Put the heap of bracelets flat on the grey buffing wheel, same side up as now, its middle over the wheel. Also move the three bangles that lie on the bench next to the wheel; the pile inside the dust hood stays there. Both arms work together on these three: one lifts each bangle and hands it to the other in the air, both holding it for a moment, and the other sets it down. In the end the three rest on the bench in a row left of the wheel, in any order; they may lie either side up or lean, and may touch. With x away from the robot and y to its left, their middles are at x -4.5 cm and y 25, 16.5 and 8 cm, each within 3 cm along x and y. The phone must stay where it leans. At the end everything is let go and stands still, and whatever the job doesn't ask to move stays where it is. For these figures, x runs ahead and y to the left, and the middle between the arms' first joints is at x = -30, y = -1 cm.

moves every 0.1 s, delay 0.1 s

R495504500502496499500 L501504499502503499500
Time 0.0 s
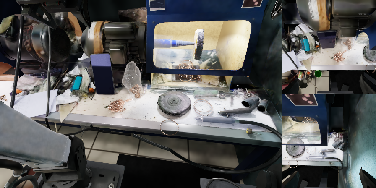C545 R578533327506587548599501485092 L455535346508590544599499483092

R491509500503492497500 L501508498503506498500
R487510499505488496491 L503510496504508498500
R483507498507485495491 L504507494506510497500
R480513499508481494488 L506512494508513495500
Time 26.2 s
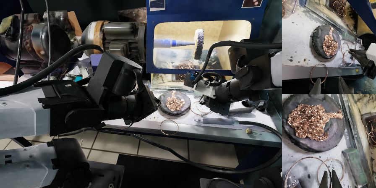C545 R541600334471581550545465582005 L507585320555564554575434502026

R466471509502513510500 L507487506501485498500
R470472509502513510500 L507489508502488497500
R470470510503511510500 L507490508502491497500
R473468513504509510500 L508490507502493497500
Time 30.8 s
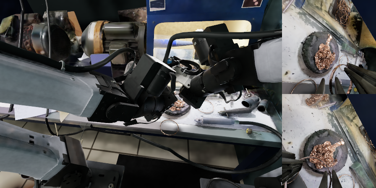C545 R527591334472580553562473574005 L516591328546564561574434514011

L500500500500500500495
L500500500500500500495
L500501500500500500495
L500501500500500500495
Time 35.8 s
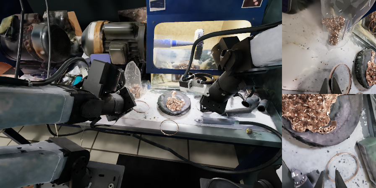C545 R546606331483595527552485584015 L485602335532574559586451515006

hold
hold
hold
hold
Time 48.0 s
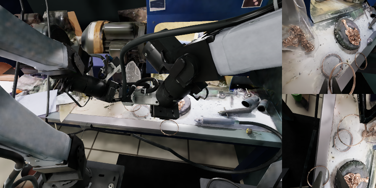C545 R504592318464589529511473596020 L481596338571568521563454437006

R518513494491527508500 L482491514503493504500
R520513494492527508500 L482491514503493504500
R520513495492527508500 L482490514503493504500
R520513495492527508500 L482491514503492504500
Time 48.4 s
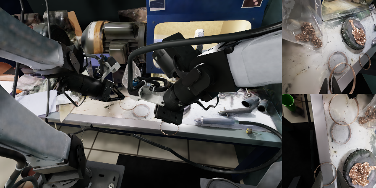C545 R507592317463586534536480591020 L477596339567570524568455442006

R520513495492527507500 L481491514502492504500
R520514495492527507500 L481492513502492504500
R520514496492528508500 L481492514502492504500
R521514496492528508500 L481493513501493504500
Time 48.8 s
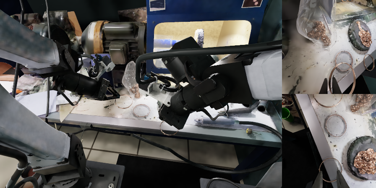C545 R511593316462584538559490580020 L472596341564572528573455448006

R522514496492528507500 L482495512501493504500
R521513496493528507500 L482497512500493504500
R521513497493528507495 L483499511501493504500
R521514496493528507495 L484500513502494504500
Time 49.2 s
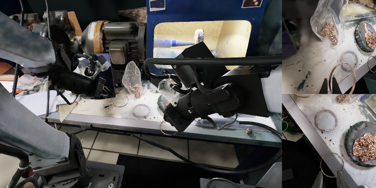C545 R515594315464583543577501564018 L469596342560574530577456453006

R520513498493527507500 L489505507501496503500
R520513499494526507500 L494511500499497502500
R520523503494522506500 L496512498
R519531505494517503500 L497512496
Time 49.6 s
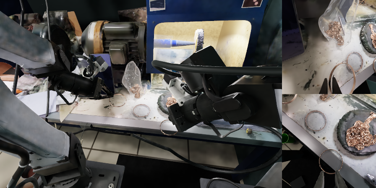C545 R518594316465580548589512544015 L467598343559575531578458455006

R519537503492512500500 L497509499499499501500
R517537498492507498500 L498508500
R515532495494504498500 L498507500501500500500
R512529493495502498500 L498506500
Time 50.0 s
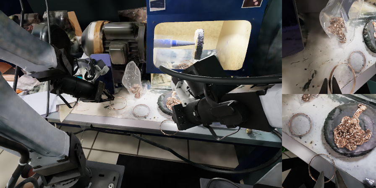C545 R522601319469581550593514535015 L467601343558575531579457455006

R510526493496500497500 L499505500
R509522492495500497500 L498503500
R508516493496499497500 L499502500
R506511496497499498500
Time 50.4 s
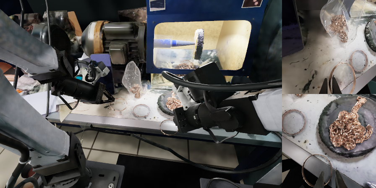C545 R522604319469581550593515534015 L467602342559575531578457455006

R504508498498499498500 L498501501
R503506499
R503506499
R503506499
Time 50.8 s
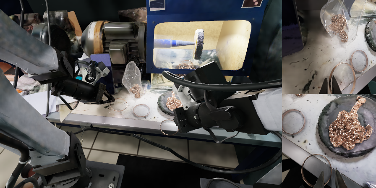C545 R522604319469581550593515534015 L467602343558575531579457455006

R503506500
R503506500
R502504500
hold
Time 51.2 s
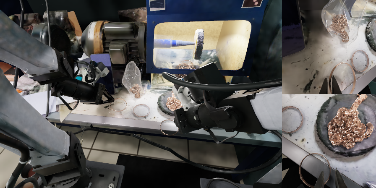C545 R523606319470582548593514534015 L467602343558575531579458455006

hold
hold
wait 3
R498502500501501500500
R496505499
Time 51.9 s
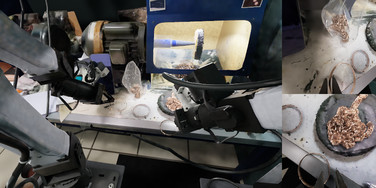C545 R523606319470582548593514534015 L467602343558575531579458455006

R497507498 L500501500501499499500
R499510494 L500502500503498499500
R501511494 L500504499502497499500
R503512493 L500505498502497499500
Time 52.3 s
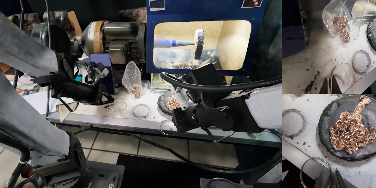C545 R521606321468581550592515535015 L467604342558574534579459454006

R504514491498502498500 L500505499501497499500
R505514490498502498500 L500505499
R505516489497502497500 L500504500
R506516489497502497500 L500504500
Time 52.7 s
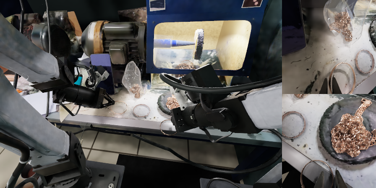C545 R521606321468580550593515535015 L466606342558573536579460455006

R506515490497502497500 L500503500
R506514490497502498500 L500502500
R507513490498501498500 L501502500499500500500
R508512490497501498500 L501501500500501501500
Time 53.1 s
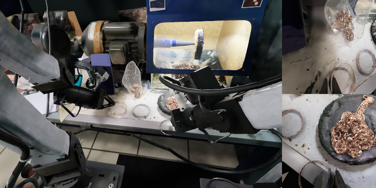C545 R521608321468580550593515535015 L466607342558573536579459455006

R508512490497501498495 L501501500500500501514
R507511490497500498495 L501500500500500501513
R507511490497500498495 L501500500500500500507
R507511490497500498495
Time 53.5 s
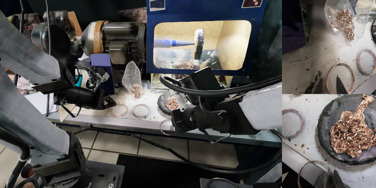C545 R521608321468580550593515535008 L467607342558573536579459455018

R506511490497500498495
R505510490497500498500
R505510490497500498500
R505509491497500498500
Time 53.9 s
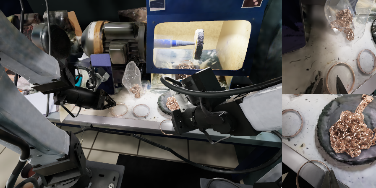C545 R521608321468580551593515535000 L467607342558573536579459455018

R505509491497500497500
R500499499499500498500 L497493503501500501500
R497489506500500500500 L495486506503500501500
R496484508 L493480508505500501500
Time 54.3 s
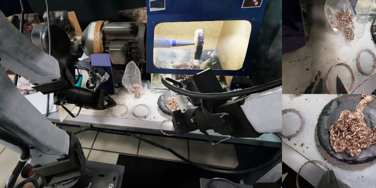C545 R521608320468580550593515535000 L467607341558574534579458456018

R495479510 L490474513507500502500
R493473512504500502500 L488473511507501502500
R492468513506500503500 L488474508507501502500
R480467520507505503500 L501477496506501501500
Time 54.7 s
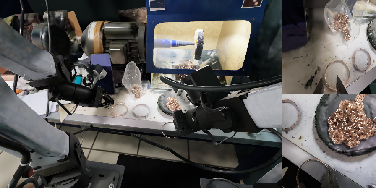C545 R523608317472585544593514534000 L465602341558574535580458456018

R467466528508510504500 L514480487505501501500
R461468532508515504500 L523484478502500500500
R462471532507521503500 L528486473500499499500
R463472532507523504500 L526484476500497499500
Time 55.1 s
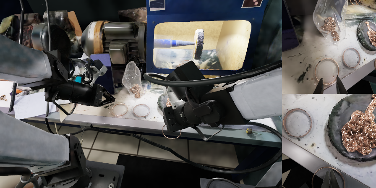C545 R514605320476586546595511528000 L471596335558571538579461452018

R468471532508521505500 L518485483500496500500
R471471530508521505500 L515489487499495500506
R472472528507519505500 L513494488499495501506
R471472527508516506500 L512495489499495501500
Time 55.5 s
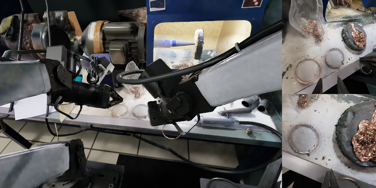C545 R507603324486586549599509512000 L478590330560569541578462450023

R474473526508514506500 L508496492499495501500
R479475521508511506500 L503498495498495502500
R483476518508508506500 L501503499498495502500
R486476516507506505500 L501507502498496502500
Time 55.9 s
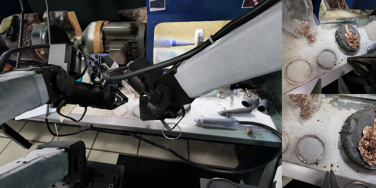C545 R504602327491586551600509503000 L481588328559568543579462452023

R487476515507504505500 L502509503498497502500
R485475516507503505500 L502508504498498502500
R486476515507502505500 L503509503499498502500
R485475515507502505500 L502508503499498502500
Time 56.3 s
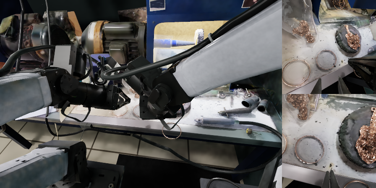C545 R505601327492586550600508501000 L483590330559568543579462453023

R485476515507502506500 L500506501499498503500
R485475515507502506500 L498504501499498503500
R485476515507502506500 L497503502500498503500
R485476515507502506500 L497502502
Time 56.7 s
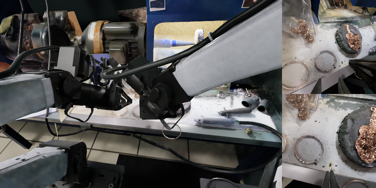C545 R504600327492586551600509501000 L484591330559569543580461454023

R487480513507501505500 L497502501
R492486508505501503500 L498502501
R496491504503501502500 L499501501
R497493503
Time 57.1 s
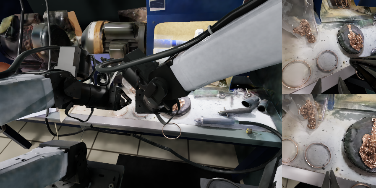C545 R501597330490583555599512500000 L483591330557570544581463454023

R498496501
R499497500
R499499500
hold
